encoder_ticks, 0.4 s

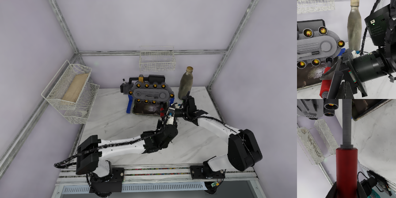R joints 22 85 53 -5 -47 83, 317 -44 204, 24 88 -41, -45 -27 -85, 24. L joints -73 89 65 4 -51 -14, 247 -72 283, 91 -34 -22, -35 -93 -3, 0. Camera -118 58 881, 64 -1 -77, -2 -100 0
2300,3011,2656,1988,1519,2997,24,1215,3064,2788,2089,1462,1886,0

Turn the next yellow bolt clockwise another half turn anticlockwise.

2306,2992,2633,1994,1522,2990,0,1146,3013,2751,2038,1393,1841,0
